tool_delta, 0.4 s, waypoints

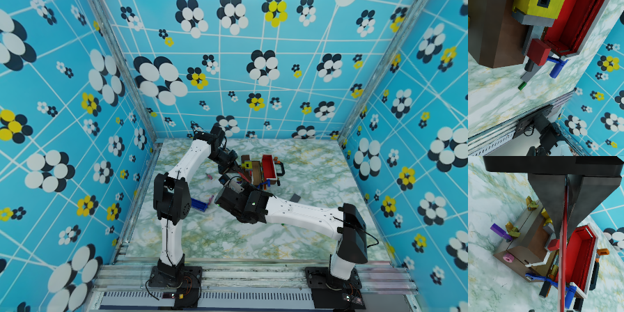R 37 665 400, 4 53 84, 65 -66 38, 20. L 23 683 485, 73 67 -13, 66 -67 34, 2. Camera 883, -1 77 64, 100 1 0

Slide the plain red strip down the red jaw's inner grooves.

R506510497495503503499 L500500500500500500498
